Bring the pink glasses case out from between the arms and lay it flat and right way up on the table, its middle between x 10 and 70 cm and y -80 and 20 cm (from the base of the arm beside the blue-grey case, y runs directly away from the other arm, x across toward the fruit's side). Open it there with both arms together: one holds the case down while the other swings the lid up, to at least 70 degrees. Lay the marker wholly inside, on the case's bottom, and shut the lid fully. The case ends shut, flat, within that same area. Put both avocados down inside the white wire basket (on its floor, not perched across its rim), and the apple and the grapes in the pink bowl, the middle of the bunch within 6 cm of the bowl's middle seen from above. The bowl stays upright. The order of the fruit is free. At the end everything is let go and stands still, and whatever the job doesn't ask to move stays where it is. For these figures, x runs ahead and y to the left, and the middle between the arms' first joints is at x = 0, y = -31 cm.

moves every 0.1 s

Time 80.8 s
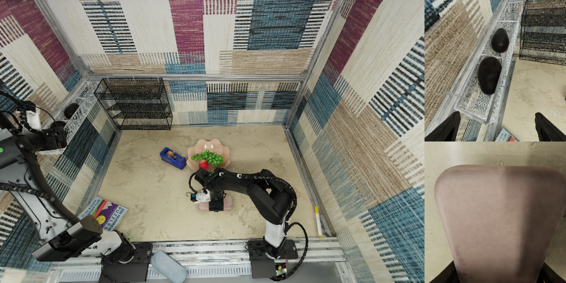C550 R501719332501600497500503600071 L360614355467555577595521525084

R502506499500500500520 L558541499493524503500
R503506498500500499514 L560543500493526504500
R503506497 L560544499492526504500
R503501497 L559544499492526504500
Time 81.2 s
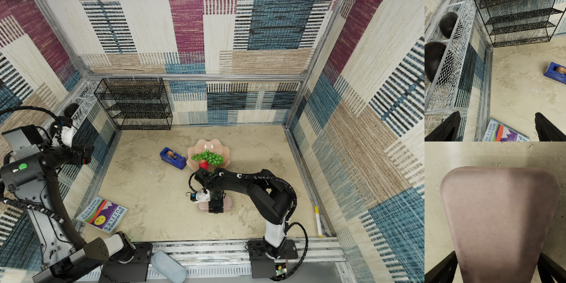C550 R500720332500600498500502600088 L380627352486561578597524498084

R503496497 L559545498492525504500
R505483498500500501500 L558546497492524504500
R506471498500500503500 L557547496491523504500
R509463499500500512496 L555547496491522504500
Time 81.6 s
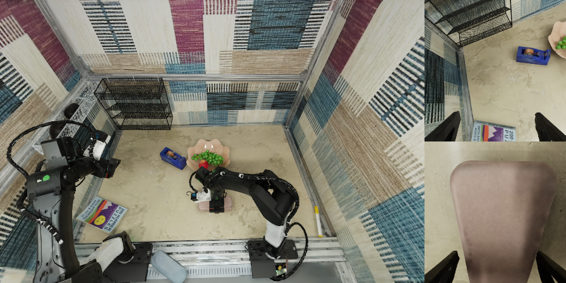C550 R501716332499600497500503600087 L401641348506568573591525468084

R513460499501500519500 L554548496491521504500
R518472496500499526500 L554549495491520504500
R520486491498498531500 L554548495491520504500
R515497491498496535500 L554547495492518504500
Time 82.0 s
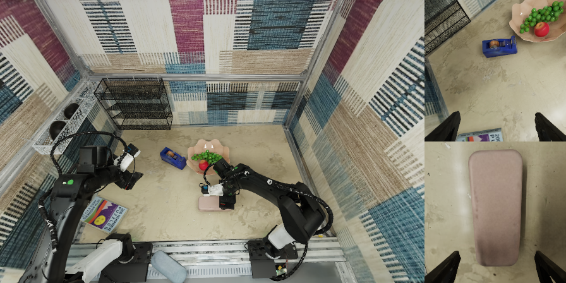C550 R510707332475597498505504600085 L421655344523575562577524442084

R509499494500495539500 L554547496492518504500
R502497498503494542500 L554548496492517504500
R499495500504493543500 L554548497492517503500
R497495501505493542500 L556550497491517503500
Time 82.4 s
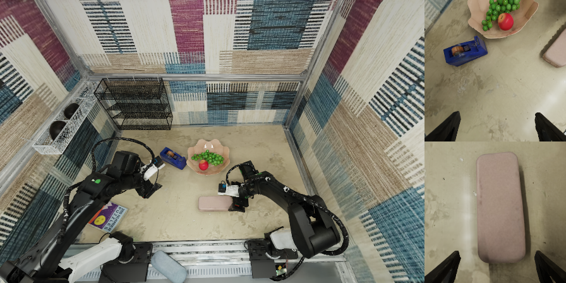C550 R516709331442581497506508600085 L439669340533582548560521423084

R498495500506493541500 L558550496491518503500
R498498498506493537500 L560549495491518503500
R499500497506493534500 L560549494492519502500
R498501497506494529500 L561550492492520502500
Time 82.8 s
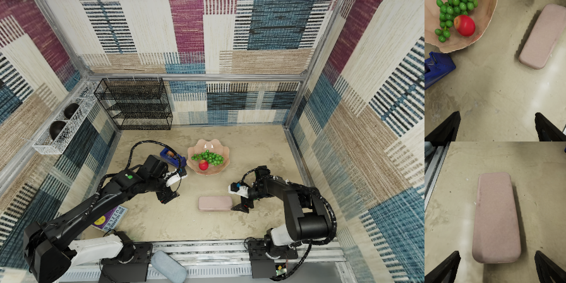C550 R519710333419559499503507600085 L457684338538587531540515410084

R499502497506495525500 L562551491491521501500
R498502495505496519500 L561548489491521501500
R498501494505497514500 L558545489491521500500
R497499494504498509500 L554534490493519499500
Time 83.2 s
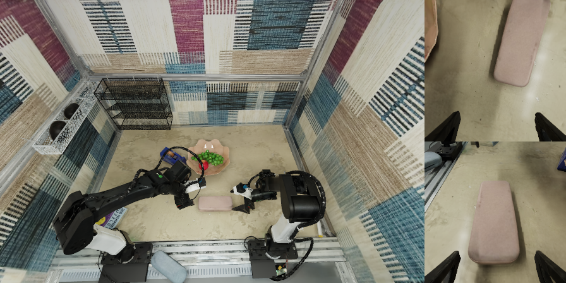C550 R519712333411545498500503600085 L474700335538592514521506402084

R497498494502499507500 L551527492495518498500
R497499493500499505500 L542522492496515498500
R497500493499499504500 L534521491495513499500
R498501493498500503500 L524517491496510499500
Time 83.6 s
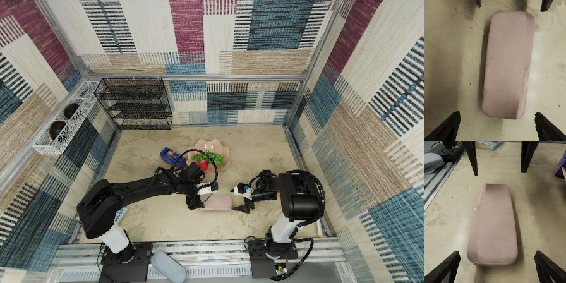C550 R519711333410543499499500600085 L486706334540591506508503400084

R498500493498500503500 L518514491496508500500
R498500493498500503500 L511511491497506500500
R498501493497500503500 L508509492497504500500
R498501493497500502500 L505508492497503501500
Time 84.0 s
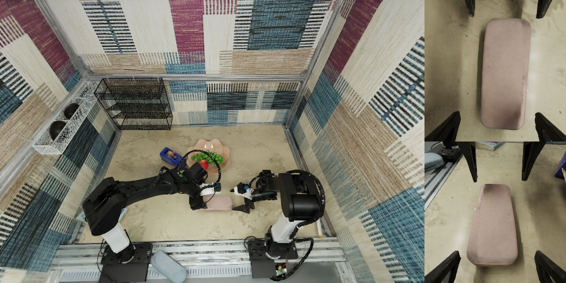C550 R519711333410543499499500600085 L488707334541591504504502400084

R498501493497500502500 L504509492497503501500
R498500493497500502500 L504509492496503501500
R498500493497500502500 L504509492496503501500
R498500493497500502500 L504509492496503501500
R498500493497500502500 L503509492497503501500
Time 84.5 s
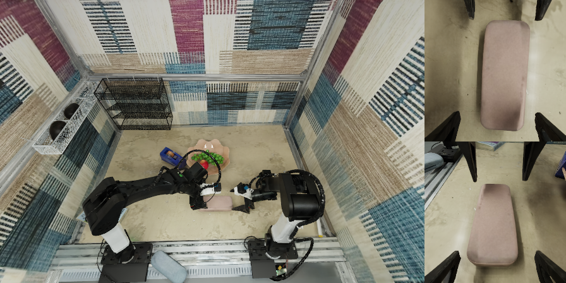C550 R519711333410543499498500600085 L489706334542591504504502400084

R498500493497500502500 L502509492497502502500
R498500493497500502500 L502510492497502502500
R499500494498500502500 L502509492497502502500
R499500496 L502510492497502502500
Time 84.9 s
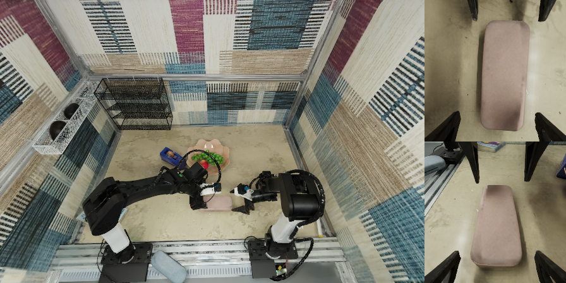C550 R519711332409541498499501600085 L489706334542591504503502400084

L502510492497502502500
L502509492497502502500
L502510492497502502500
L502510492497502502500
R499503500 L502512492497503502500
R498506500 L503514492497503502500
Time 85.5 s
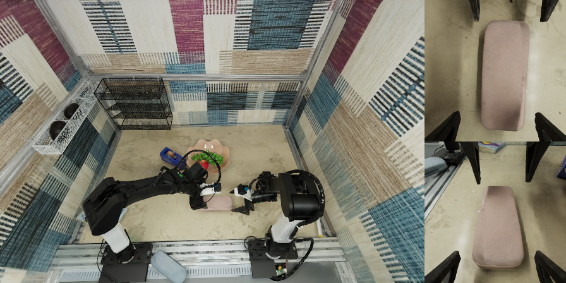C550 R519712332409541498499502600085 L489706334542591504503502400084

R496512501500501500500 L503519492497503502500
R495515501 L503523492496503502500
R495512502 L502523491496503502500
R496511505 L501524490496503502500
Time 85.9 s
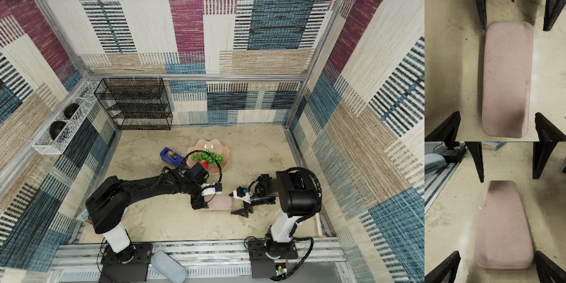C550 R518716330409541498499503600085 L490708335542590504503503400084

R497510506 L499525489496503502500
R497511505501501500500 L498526488496503503500
R497509503 L498526488495503503500
R497508504 L498525488495503503500
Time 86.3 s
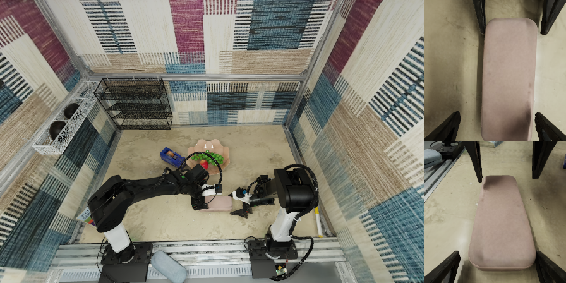C550 R517719331409541499500503600085 L490711335543590504502503400084

R498508504 L498525488496502503500
R498508503 L497524488496502503500
R498506503 L496523488495502503500
R498505502 L497521488495502503500
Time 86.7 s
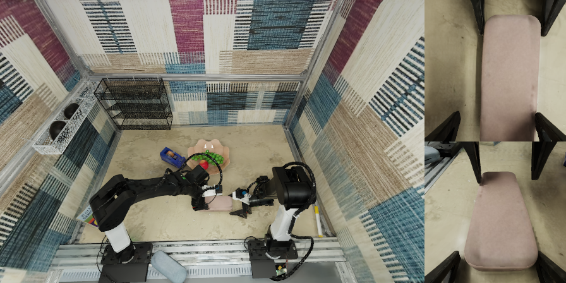C550 R517721331408540499500502600085 L491713335543590504502503400084

R499504502 L496520488495502503500
R499503501 L496519488496502503500
R499503501500500499494 L496519488496502503500
R499503501500500498494 L495519488496502504500
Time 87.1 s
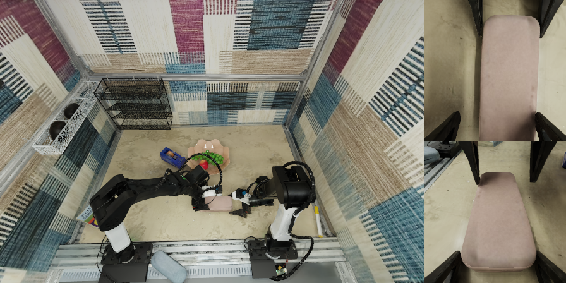C550 R517721332408539500500501600081 L491713335544590503502503400084

R500503501500500498489 L495518489496502504500
R500503500500500498489 L495518489496502504500
R500503500500500498489 L495518489496502504500
R500503500500500498489 L495518489496502504500
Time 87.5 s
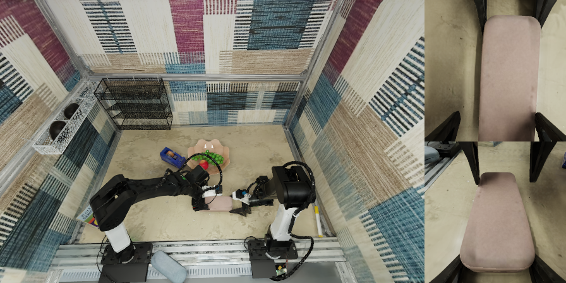C550 R517721332408539500500501600069 L491713335544590503502503400084

R500503500499500498489 L495518489496502504500
R500503500499500498494 L495518489496502504500
R500503500499500498494 L494517491497501504500
R500503500499500498494 L493516492498500505500
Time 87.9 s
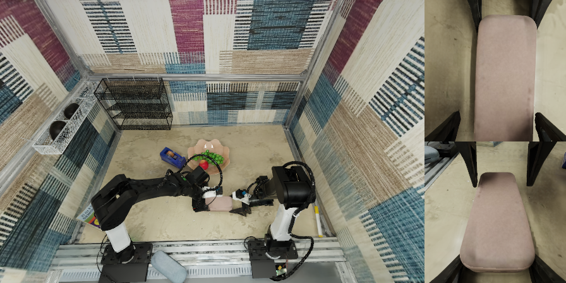C550 R517721332408539500500501600068 L491716333543590500500500400084

R500503500499500498504 L493513493498500505500
R500503501 L498501499
R500503500 L500496502
R500503501 L500496502
R500503500 L501496502
R500503501 L501496502
R500503500 L500496502
R500503500 L500496502
R500503500 L501496502
R500503500 L500496502
R500503501 L500496502
R500503500 L500496502
R500503500 L501496502
R500503501 L501496502
R500502500 L501493501
R500501500500500500500 L501490501
R500500500 L501488501
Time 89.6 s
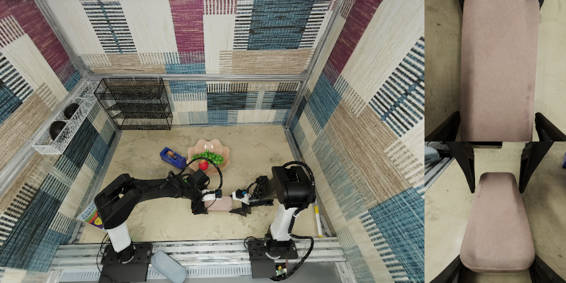C550 R517721332408539500500501600068 L489719331540592499500499400084

L501488501
L502487502
L503487503
L504487504
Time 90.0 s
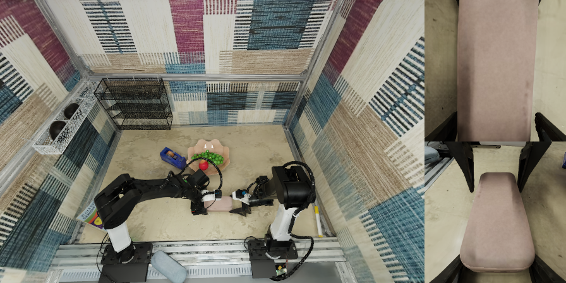C550 R517721332408539500500501600068 L489719331539592498500498400084

L504486504
L504486504
L504487504
L504487504
L504487504
L504487504
L504487504
L504488503
L502490502
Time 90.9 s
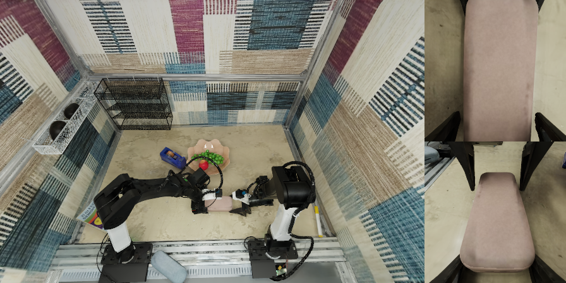C550 R517721332408539500500501600069 L489717332540592499500499400084

L501493501
L501495500
L501496500
L501496500
L501496500
L501496500
L501496500
L501496500
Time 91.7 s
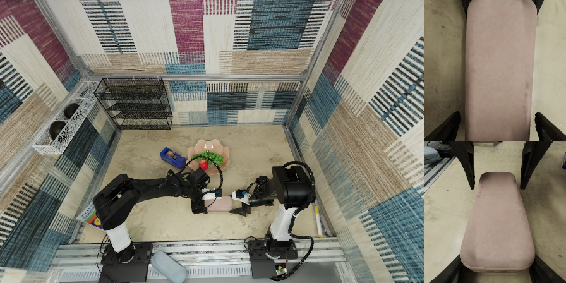C550 R517721332408539500500501600069 L489717332540592499500499400084

L501496500
L501497500
hold
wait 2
L500500501500500500494
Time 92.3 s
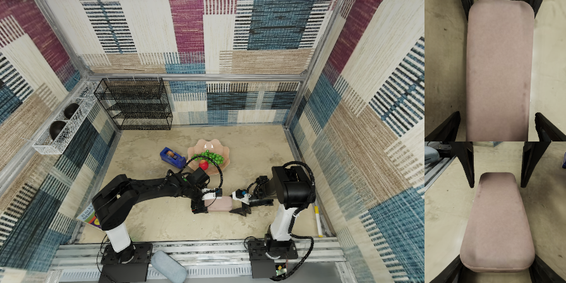C550 R517721332408539500500501600069 L490716332540592499500499400083

L501500501500500500494
L501500501500500500489
L500500501500500500489
L500499500507500500489
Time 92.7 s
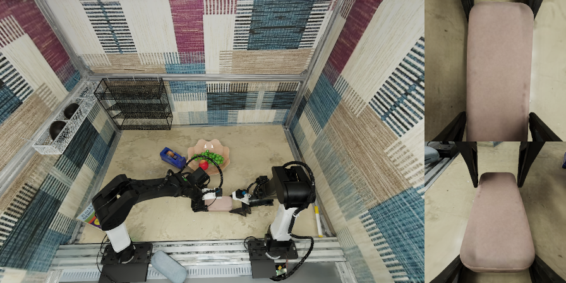C550 R517721332408539500500501600069 L490716332540592500500500400070

L500497499514500500489
L499495500521500499489
L500495500524500499494
R501500502 L500495501525500499494
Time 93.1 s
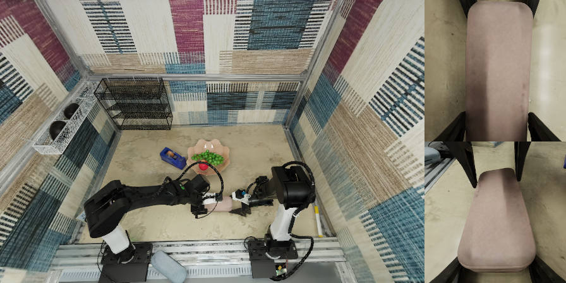C550 R516721331408539499500502600069 L489714330540590516500518402068

R501500502 L501495501525500499494
R501500502 L501495501525500499504
R501500502 L500496501526500499500
R501500502 L500496500526501499500
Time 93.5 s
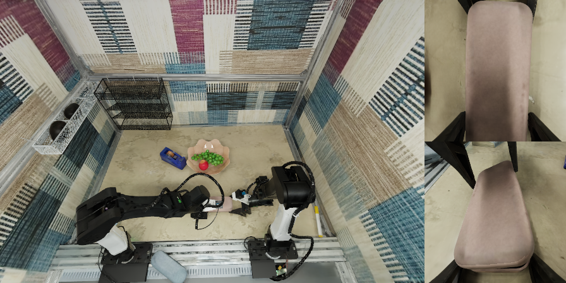C550 R516721331408539499500501600069 L489712329541583537500541409068

R501500502 L501496500527501499500
R501500502 L501496500527501499500
L501496500527501500500
L501497499528501500500
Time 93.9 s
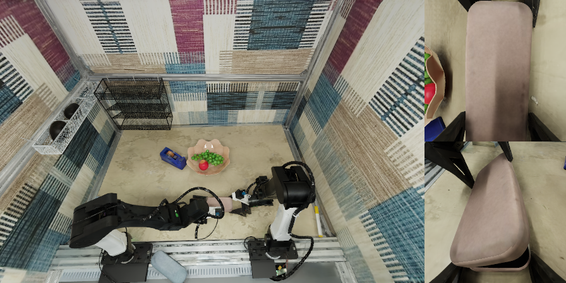C550 R516721331408539499499500600069 L489711327542571556501562421068

L501498499528501500500
L501498498528501500500
L501499498527501500500
L502499498527501500500
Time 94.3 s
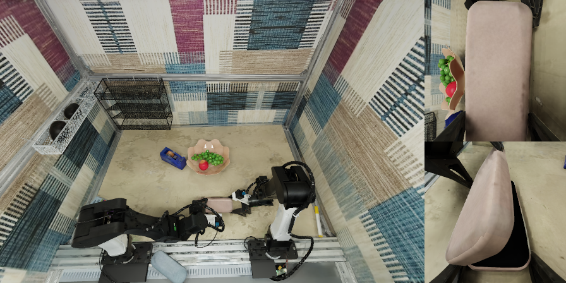C550 R517721331408539499500501600069 L489710326542554573501580440068

L502500497527501501500
L502501497526501501500
L501501496526501500500
L501502495525501500500
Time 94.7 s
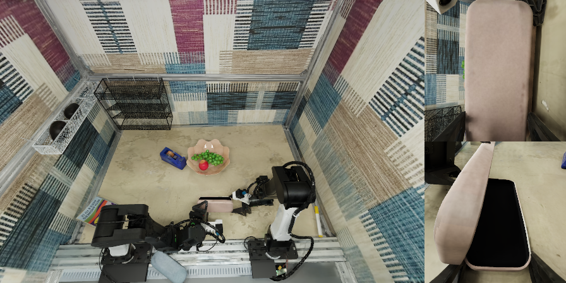C550 R517721332408539500500500600069 L489709324541532585501593464068

L501502494525502500500
R499500498 L501502496517503501500
R499500498 L501502497509503501500
R499500497 L502502499503504502500
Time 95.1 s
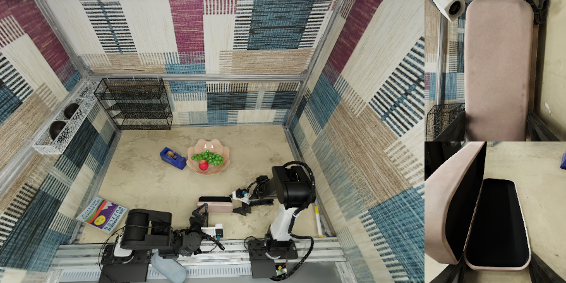C550 R517721332408540501501500600068 L489709323541518590502598480068

R499500497 L502503499501504501500
R499500497 L501503499501503501500
R499500497 L501504499501503501500
R499500497 L501504499500503500500
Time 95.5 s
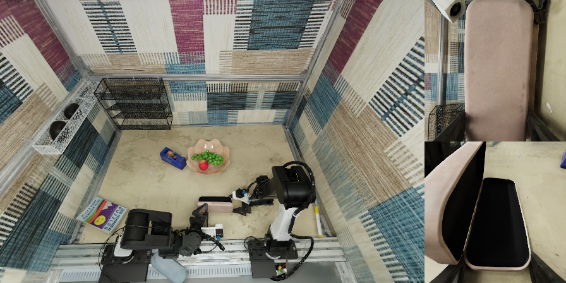C550 R517721332408540501501501600068 L489709323541517590501598481068

R499500497 L501504499500503500500
R499500497 L501504499500503500500
R499500497 L501504499500503500500
R499500497 L501504499500503500500
R499500498 L501504499500503500500
R500500498 L501504499500503500500
R500500498 L501504499500503500500
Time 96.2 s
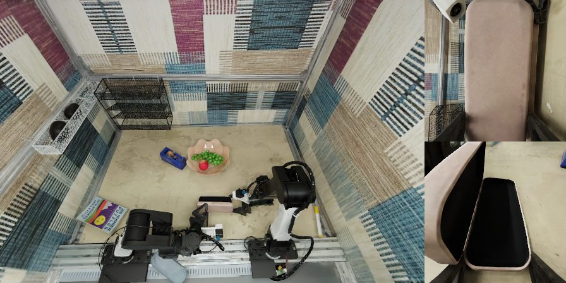C550 R517721332408540501501501600068 L489709323541516590501598482068

R500500498 L501504499500503500500
R500500498 L502504498499503501500
R500500498 L502504498499503501500
R499500498 L502504498499503501500
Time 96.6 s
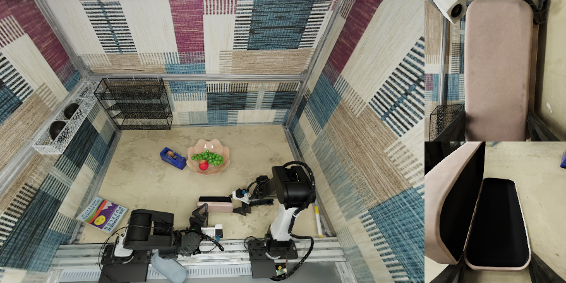C550 R517721332408540501501501600068 L489709323542516590501598482068

R500500498 L502504498
R500500499500499500514 L501503499499501501500
R500500500500500500511 L500503500499499500500
R500500501500500500507 L500503500
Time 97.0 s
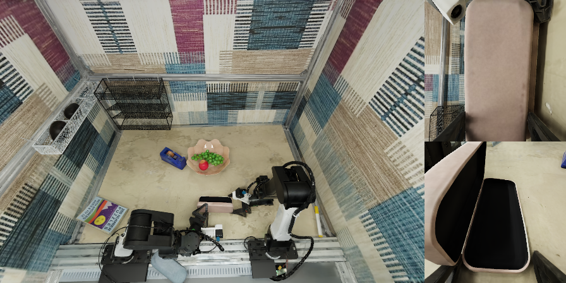C550 R517721332408540500501501600080 L489709323542516589501598482068

L499503501
L499503501
L499503501
R505499501 L499503501
R509498501 L499503501
R521492504499503499500 L499503501
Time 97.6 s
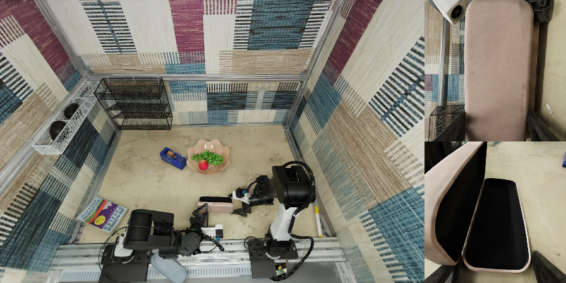C550 R518721332408540499501503600079 L490709323542516589501598482068

R532485506498506498500 L499503501
R543478511497512494494 L498502501
R548474513495516490494 L498501501
R552474512493521487489 L497501501
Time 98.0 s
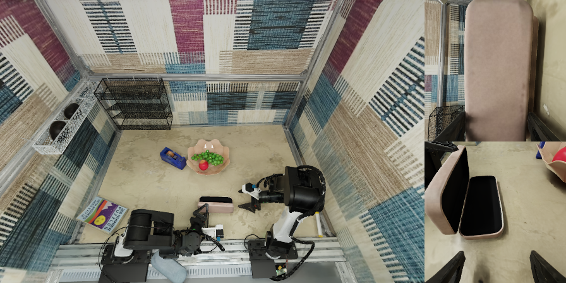C550 R531715337411545512517507598072 L490709323542517589500598481068

R554478513490525485489 L497501501
R557484510487528484489 L497501501
R560488509485530484489 L497501501
R564490507484531483489 L497501501
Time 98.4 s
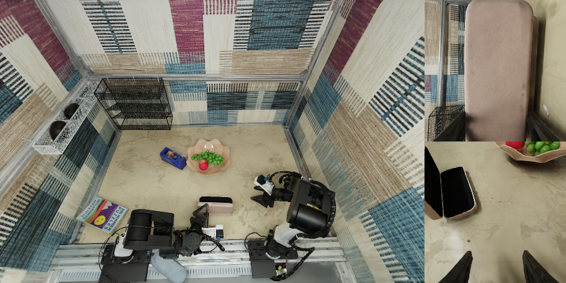C550 R548709341425559531546513588055 L490710323542517589500598481068

R567492504484532483489 L498500501
R568492499485532482489
R570493494485532482489
R571493488485532482492
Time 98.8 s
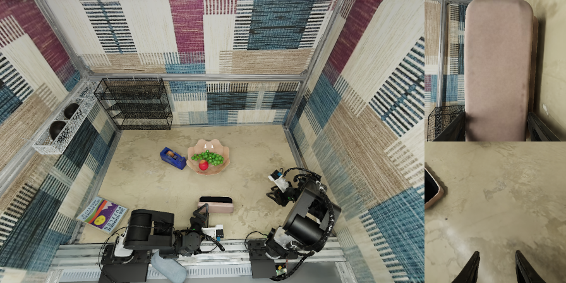C550 R568707341448575542575516565039 L490710323542517589500598481068

R572493484486532482500
R571492477486532481500
R571491472486532480500
R570491467486532480500
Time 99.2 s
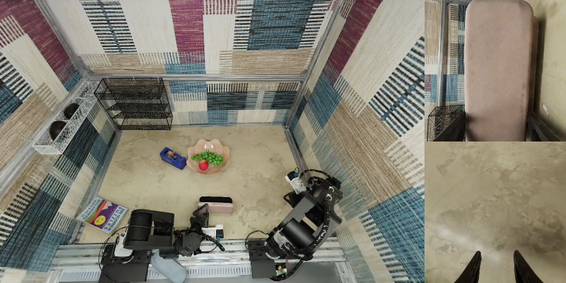C550 R588706333474587542593511534037 L490710323542517589501598481068

R569491462487532479500
R564493458487531479500
R560493456487529479500
R554494459489526480500
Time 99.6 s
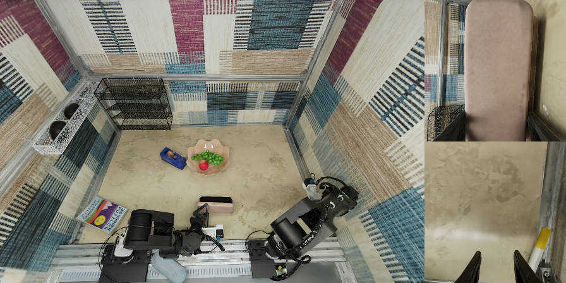C550 R603705320498595532600501503037 L490710323542517589501598481068

R549495461490523481500
R542497467492519483500
R535499471493516485500
R528500478495511487500
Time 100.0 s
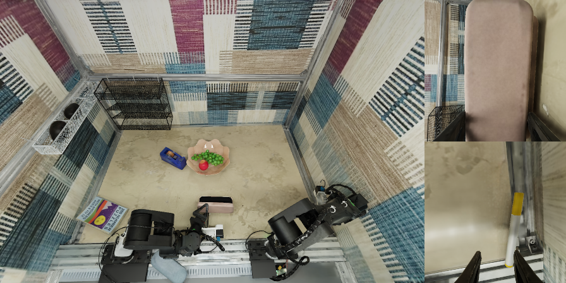C550 R611707311512597522598492484037 L490710323542517589501598481068

R524498484497508488500
R520495490499505489500
R518493494500503490500
R516492496500502491500
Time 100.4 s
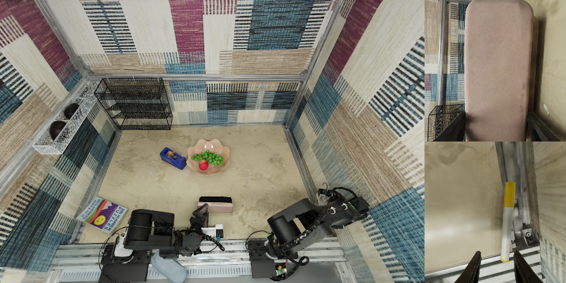C550 R613707308515597519597488480037 L490710323541517590501598481068

R515493497500502491500
R515493497500502492500
R514493498501501492500
R514493498501501492500
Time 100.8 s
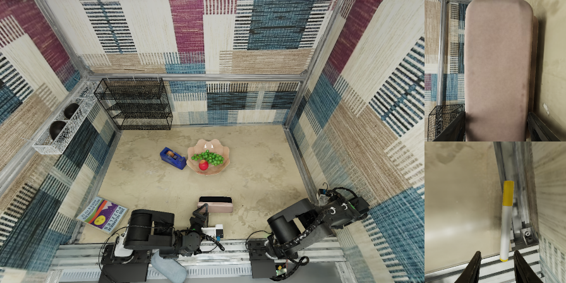C550 R613707308516597518597488480037 L490710323541517590501598481068

R514493498501501492500
R514493498501501492500
R514493498501501492500
R514493498501501492500
R512494498500501493500
R508496499500500495500
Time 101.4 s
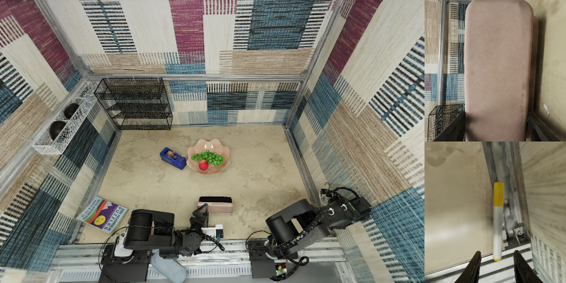C550 R616706307522596519596483478037 L490710323541517590501598481068

R504499499
hold
hold
hold
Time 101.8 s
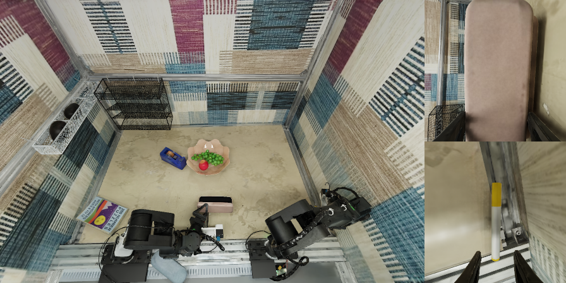C550 R616706307523595519596482478037 L490710323541517590501598481068

hold
hold
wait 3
R500504500
R500509500
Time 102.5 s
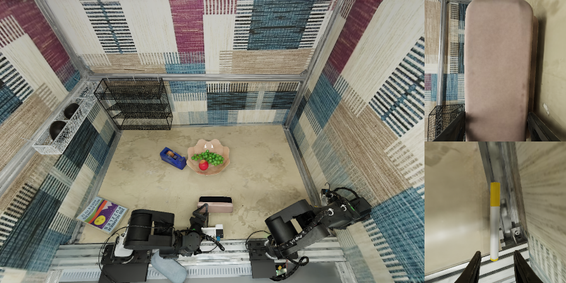C550 R616706307523595519596481478037 L490710323541517590501598481068

R502519500
R504526501
R505530502
R507527503
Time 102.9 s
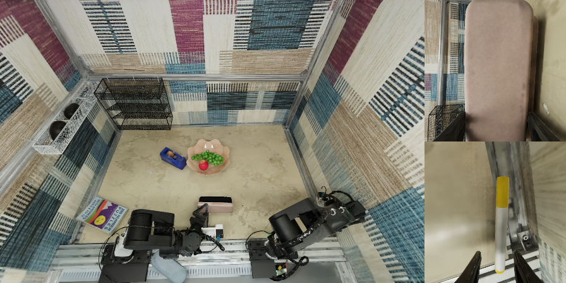C550 R615714307522596518596483478037 L490710323541517590501598481068

R508521504
R509516505
R507514505
R506512504
